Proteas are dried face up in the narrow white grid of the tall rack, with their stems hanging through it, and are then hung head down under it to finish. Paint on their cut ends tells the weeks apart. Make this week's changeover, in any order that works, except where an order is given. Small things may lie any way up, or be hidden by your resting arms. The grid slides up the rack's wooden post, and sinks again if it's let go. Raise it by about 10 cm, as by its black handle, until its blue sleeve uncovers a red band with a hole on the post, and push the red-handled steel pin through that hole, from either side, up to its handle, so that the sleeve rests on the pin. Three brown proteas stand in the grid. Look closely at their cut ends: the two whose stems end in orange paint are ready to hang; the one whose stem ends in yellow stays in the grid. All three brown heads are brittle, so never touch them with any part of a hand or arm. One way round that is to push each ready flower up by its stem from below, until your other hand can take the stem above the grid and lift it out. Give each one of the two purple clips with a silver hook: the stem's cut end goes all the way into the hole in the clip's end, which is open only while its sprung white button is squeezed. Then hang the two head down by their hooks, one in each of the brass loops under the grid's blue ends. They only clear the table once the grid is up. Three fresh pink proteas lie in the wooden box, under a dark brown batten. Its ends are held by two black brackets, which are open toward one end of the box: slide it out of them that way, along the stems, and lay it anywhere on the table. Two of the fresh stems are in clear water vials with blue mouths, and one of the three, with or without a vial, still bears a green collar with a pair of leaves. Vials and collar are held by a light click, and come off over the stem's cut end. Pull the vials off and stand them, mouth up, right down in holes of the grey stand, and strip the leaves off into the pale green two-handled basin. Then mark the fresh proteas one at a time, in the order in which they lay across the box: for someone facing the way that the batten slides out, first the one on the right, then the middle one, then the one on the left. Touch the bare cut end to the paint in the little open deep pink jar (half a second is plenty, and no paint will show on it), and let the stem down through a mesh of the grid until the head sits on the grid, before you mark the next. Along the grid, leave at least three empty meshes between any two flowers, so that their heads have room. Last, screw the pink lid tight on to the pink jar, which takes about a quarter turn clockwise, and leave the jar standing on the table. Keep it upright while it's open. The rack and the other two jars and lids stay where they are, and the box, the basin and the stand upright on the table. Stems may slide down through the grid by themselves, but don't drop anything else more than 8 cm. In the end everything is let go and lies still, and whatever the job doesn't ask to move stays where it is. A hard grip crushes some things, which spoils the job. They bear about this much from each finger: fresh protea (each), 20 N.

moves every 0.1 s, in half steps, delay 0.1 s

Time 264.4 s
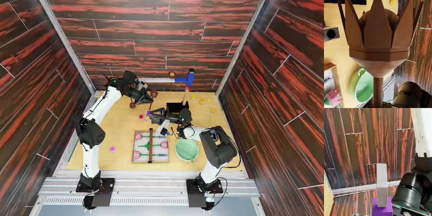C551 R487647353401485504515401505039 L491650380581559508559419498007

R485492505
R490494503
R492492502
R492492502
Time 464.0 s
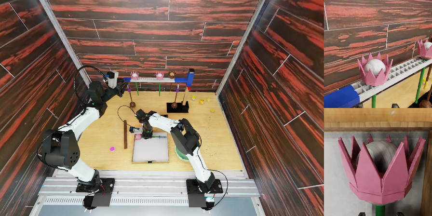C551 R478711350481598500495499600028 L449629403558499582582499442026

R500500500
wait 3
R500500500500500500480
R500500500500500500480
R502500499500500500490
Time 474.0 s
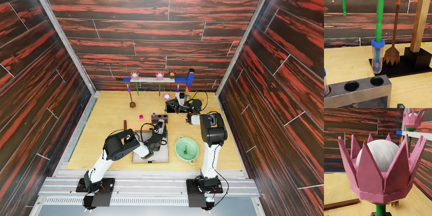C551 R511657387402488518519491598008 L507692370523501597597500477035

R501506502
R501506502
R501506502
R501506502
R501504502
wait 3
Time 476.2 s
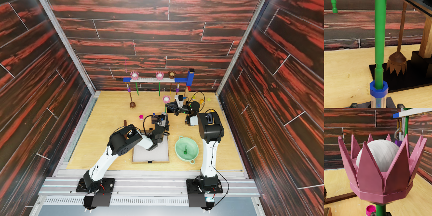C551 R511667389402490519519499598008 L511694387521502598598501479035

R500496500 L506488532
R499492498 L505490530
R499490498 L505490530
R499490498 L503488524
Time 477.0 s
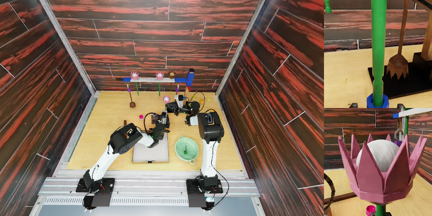C551 R511667389402490519519500598008 L512694390521503598598501479035

R501490498 L502476506505502496500
R499490498 L502476506505502496500
R499490498 L500476506505500496500
R501490498 L500476508505500496500
R499490498 L500476508505500496500
R499490498 L500476508505502496500
R501490498 L500476508505502496500
R499490498 L500476508505502496500
R499490498 L502476506505502496500
R501490498 L502476506505502496500
R501490498 L502476506505502496500
R499490498 L500476508505500496500
R499490498 L500476508505500496500
R499490498 L502476506505502494500
R499490498 L502478506505502494500
R499490498 L502476506505502494500
R499490498 L502476506505500496500
R499490498 L500478506505500496500
R501490498 L500476506505500496500
R501490498 L500476506505500494500
R501490498 L500478506505500494500
R499492498 L502476506505500494500
R499492498 L502478506505500496500
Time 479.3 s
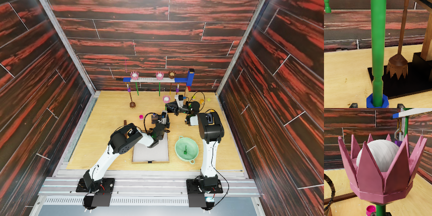C551 R511666389402490519519500598008 L512694390521503598598501479035

R499494498 L500476506505500496500
R499496498 L500476506505500496500
R499496498 L500476506505500494500
L500476506505500494500
L502478506505500494500
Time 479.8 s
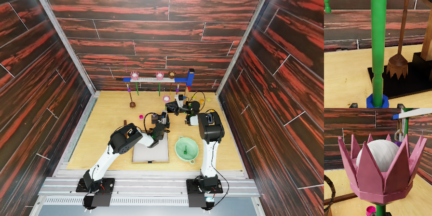C551 R511666389402490519519499598008 L512694390521503598598501479035

L500476506505500496500
L502476506505500496500
L500476506505500496500
L500478506505500496500
L500468508506502494500
L502460512508502491500
L502460512508502491500
L501460510508502491500
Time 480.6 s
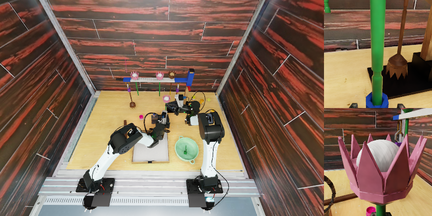C551 R511665389402490519519499598008 L512694390522503598598501478035

L500464508506500494500
L502470506506500494500
L503476503505500496500
L503478503505500496500
L501478504505500496500
L502478506505500494500
L500476506505500494500
L500476506505500494500
L500478506505500496500
L502476506505500496500
L502476506505500496500
L500476506505500494500
L500476506505500494500
L500476506505500496500
L501478504505500496500
L501476504505500496500
L502478506505500494500
L500478506505500494500
L500476506505500494500
L500476506505500496500
L502476506505500496500
L502478506505500496500
L502476506505500494500
L500476506505500494500
L500476506505500494500
L500476506505500496500
L501478504505500496500
L501478504505500496500
L502476506505500496500
L497468511506498494500
L496460514508498491500
L498460513508498491500
L499460511508500491500
L500466508506500494500
L502470506506500494500
L503476503505500496500
L503478503505500496500
L503476503505500494500
L500478506505500494500
L500478506505500494500
L500478506505500496500
L502478506505500496500
L500476506505500496500
L500476506505500496500
L500478506505500494500
L502478506505500494500
L501478504505500494500
L502478506505500496500
L500476506505500496500
L500478506505500496500
L502478506505500494500
L502476506505500494500
L502478506505500496500
L500478506505500496500
L500476506505500496500
L502476506505500494500
L502478506505500494500
L502478506505500494500
L500476506505500496500
L500478506505500496500
L502478506505500496500
L502476506505500494500
L499472509505500494500
L495466512506498494500
L497468511506498494500
L499466509506500494500
L499468509506500494500
L499468509506500494500
L499468509506500494500
L499468509506500494500
L499466509506500494500
L499468509506500494500
L500470508505500494500
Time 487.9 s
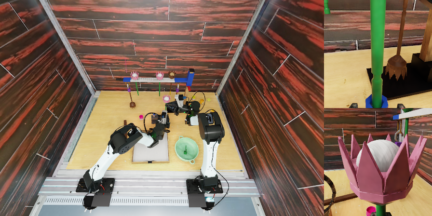C551 R511666389402490519519499598008 L512694390522502598598501478035

L500472508505500494500
L502472506505500494500
L502472506505500494500
L502472506505500496500
L502472506505500496500
L502472506505500494500
L502472506505500494500
L502472506505500494500
L502472506505500494500
L502472506505500496500
L502474506505500496500
L499478504
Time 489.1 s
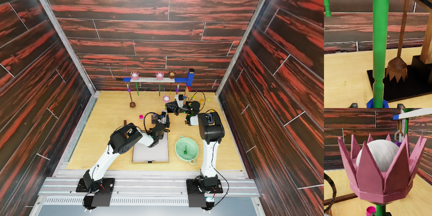C551 R511666389402490519519499598008 L512693391522501598598500478035

L499480504
L499482504
L501482502
L501482502
L501482502
L501482502
L501482502
L501484502
L501484502
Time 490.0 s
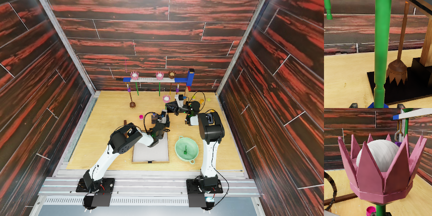C551 R511666389402490519519499598008 L512692391522500598598499478035

L501490502
L503500497
L505506494499500502500
L505508494
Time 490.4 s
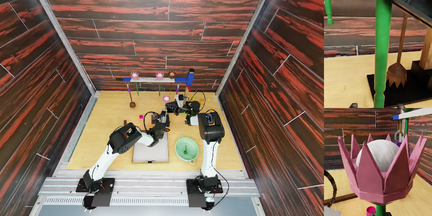C551 R511666389402490519519499598008 L512691391522500598598499478035

L505508494
L505508494
L505508494
L503508495
L501508498
L499508498
L499508498
L501508498
L501508498
L501508498
L501508498
L501508498
L501508498
L502508499
L502508499
L501506498
L499506498
L499506498
L499506498
L499506498
L501508498
L499506498
L499506498
L501506498
L501506498
L499506498498500501479
L501506498498500501479
L501506498498500501488
L499504498
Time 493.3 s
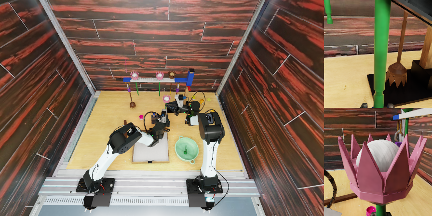C551 R511666389402490519519499598008 L512691391522500598598500478018

L499504498
L501504498
L501506498498500501507
L499506498
L501504498
L501504498
L499504498
L501504498
L501504498
L499504498
L499506498
L501504498
L501504498
L501504498
L499504498
L499504498
L499504498
L499504498
L501504498
L499506498
L499504498
L499504498
L499504498
L501504498
L499504498
L500504500
L500504500
R500490500504500499500 L499516498497500503500
R500480500506500500500 L497530497494500508500
R502466499509502501500 L494544495489500512500
R501450498511502501500 L494558494486500517500
R501438498513502502500 L491572492483500520500
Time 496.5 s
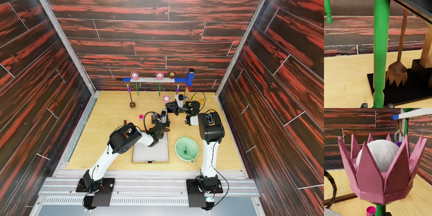C551 R511664389402490519519499598008 L512691391522500598598500478018

R502434499515502502500 L489588491480500523500
R501444504511504503500 L488598489477500526500
R500452508507504502500 L486608488476500530500
R501458510500502500500 L486608488475500528500
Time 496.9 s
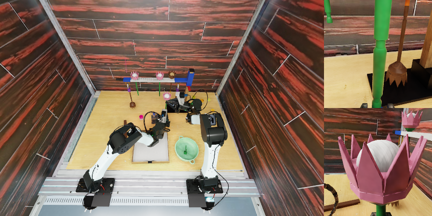C551 R511655387403488519520491598008 L512691391522500598598500478018

R501458510496500499500 L486608488475500528500
R499460509489500499500 L486608488475500528500
R499462509485500498500 L486608488476500530500
R500470506484498496500 L486608488475500528500
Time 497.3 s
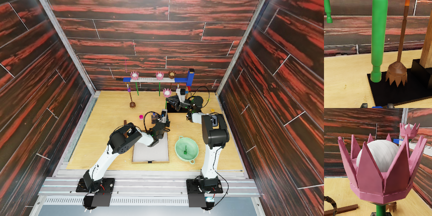C551 R511649388403488519520492598008 L512691391522500598598500478018

R500474508484498496500 L486608488475500528500
R500486508487498498500 L486602490477500528500
R500496506489498499500 L488596489478500525500
R499502504491498499500 L491576490483500520500
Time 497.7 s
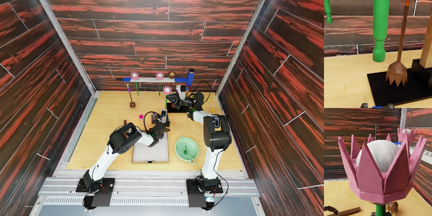C551 R511645388403489520520496598008 L512691391522500598598500478018

R499500504494498500500 L491562492488500514500
L494558494488500514500
L494548495491500511500
L494540495492500509500
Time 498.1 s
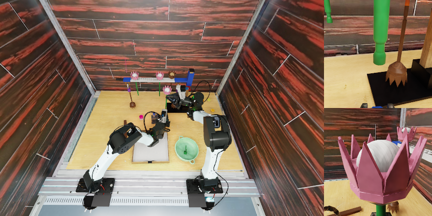C551 R511646388403490520520497598008 L512691391522500598598500478018

L497534497494500508500
L497528497495500506500
L497524497495500506500
R500506500 L499518498497500503500
R500508500 L499512498498500501500
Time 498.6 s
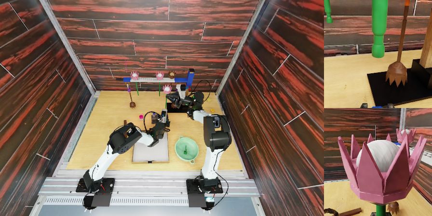C551 R511645389402490519520498598008 L512691391522500598598500478018

R500508500 L500506500500502500500
R500506500 L500506500
R500506500 L500506500
R501506502 L500506500
R500506500 L500506500
R501506502 L500506500
R501506502 L499506498
R501506502 L499506498
R500506500 L500506500
R501506502 L499506498
R501506502 L500506500
R501506502 L500506500
R501506502 L500506500
R501506502 L499506498
R501506502 L499506498
R501506502 L500506500
R501506502 L500506500
R501504502 L499506498
R501504502 L499506498
R501506502 L500506500
R501506502 L500506500
R501504502 L500506500
R501504502 L499506498
R501506502 L500506500
R501504502 L499506498
R501506502 L499506498
R501506502 L500506500
R501506502 L500506500499500498516
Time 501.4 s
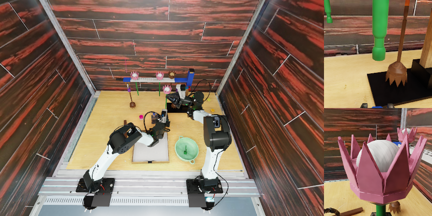C551 R511645388402490519519498598008 L512691391522500598598500478018

R501504502 L500506500499500498516
R501504502 L499506498500500500510
R501506502 L499506498
R501504502 L494504481
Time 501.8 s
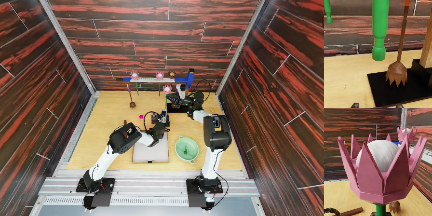C551 R511645388402490519519498598008 L512691391522500598598500478033

R501504502 L491502463
R487506506500502500500 L485494438
R474506510500504500500 L484470421503500495500
R474506510 L488448441507498489500
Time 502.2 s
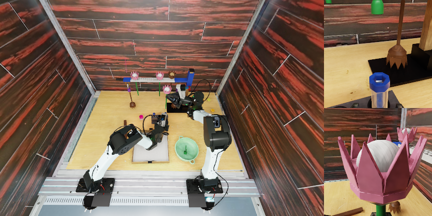C551 R511645389402490519519498598008 L510698382524506597597505476033

R455508518499510502500 L472430463506496486500
R439510527497516505500 L452430479502496487500
R434512531497518505500 L431432486495498491500
R438514531499520504500 L423430494489502493500
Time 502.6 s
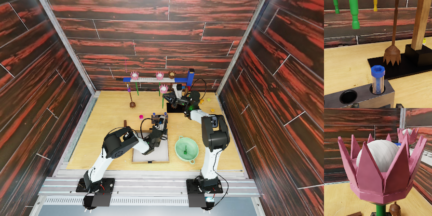C551 R502645390403489521521499598008 L506690375525505597597502475033

R453512531499520502500 L422438505488504493500
R461510531501520502500 L420452506482508497500
R463510528501520502500 L425470500479512500500
R461512524501518502500 L424480496476514503500
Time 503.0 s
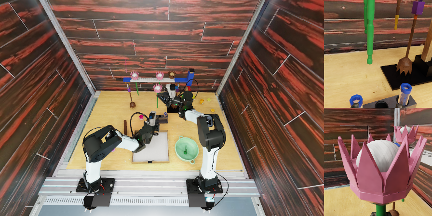C551 R495646393405488528528500596008 L492679376526510596596498474033

R472512517500514500500 L451490496482512501500
R470512518500514500500 L450494494480512502500
R465510517502514499500 L443502492478514503500
R467508514502514499500 L445504492480512502500
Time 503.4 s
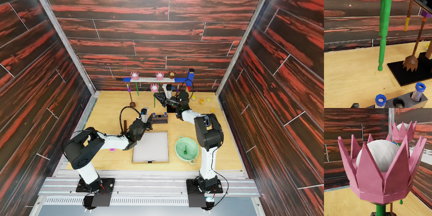C551 R490648394406488533533501594008 L483676375532518593595497468033

R456514513501514498500 L440496495482510501500
R450516513501516498500 L448500493482512501500
R446518516501518496500 L453508489482512501500
R447522512501518496500 L458508492484510501500
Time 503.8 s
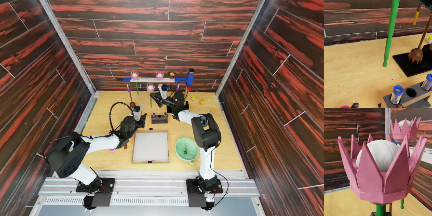C551 R483649395408489537537502593008 L472673376534525591594495466033

R441526512502522493500 L464510490484510501500
R433530512501524491500 L457512490484512501500
R427532508503526489500 L445512492484510501500
R428534505503526489500 L439512492484512501500
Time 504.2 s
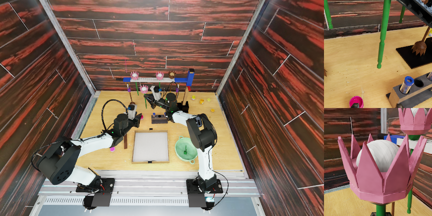C551 R472653395410493544544501590008 L464674375537531588593492464033

R445532504503524489500 L440514489482514503500
R458528507503524489500 L442518487482516503500
R478518511504518493500 L464516486486514502500
R481514508505516494500 L479516486489514504500
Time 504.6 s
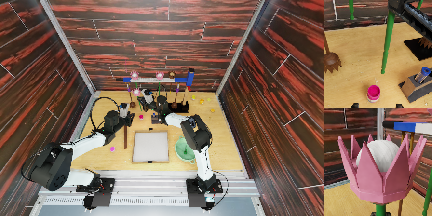C551 R463658394414499551551499586008 L453675375539537584592489462033

R478516505506514494500 L487514485490512503500
R480524502505510494500 L490508488494510502500
R480528498505506496500 L490498495
R487528500506506498500 L497494497
